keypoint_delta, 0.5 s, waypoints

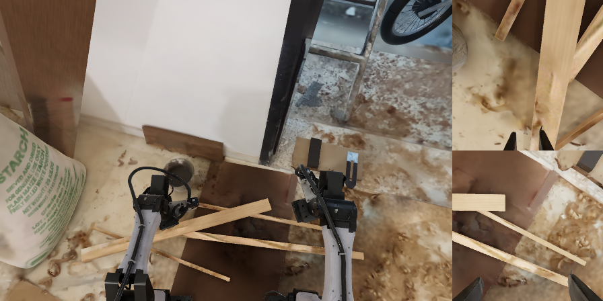R 243 916 283, -7 93 36, 96 -4 29, 73. L -204 1059 290, 10 99 14, 34 9 -93, 17. Camera 1186, -1 89 46, 100 1 0

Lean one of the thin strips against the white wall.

R500497499504500504496500500 L512525490487502423461505522
